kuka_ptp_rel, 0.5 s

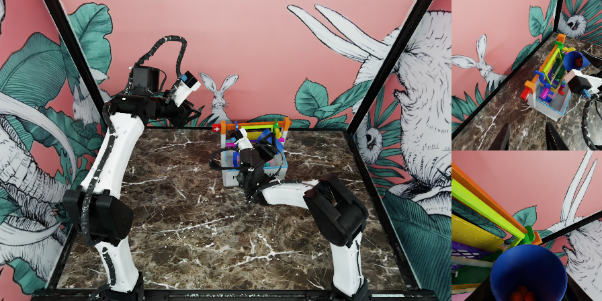R joints 41 116 69 46 67 -57, 469 -105 227, 90 -44 0, -23 -47 85, 60. L joints -9 106 120 -53 33 31, 465 139 364, 55 -64 -54, -79 -61 -9, 35. Camera -136 48 887, 64 -1 -76, 0 -100 1

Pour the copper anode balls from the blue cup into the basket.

R: PTP_REL {A1 -0.18, A2 1.53, A3 0.82, A4 0.53, A5 -0.27, A6 -7.89}
R: GRIP(43.3)
L: GRIP(35.7)
